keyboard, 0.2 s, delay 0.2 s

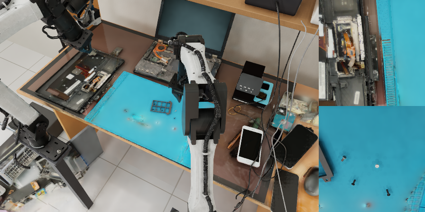R 87 708 576, 0 100 -4, 91 -2 -41, 22. L -251 566 689, 18 93 31, 84 2 -54, 17. Camera 809, 0 79 61, 100 0 0

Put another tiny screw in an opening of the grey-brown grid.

R> f14 i1 q12
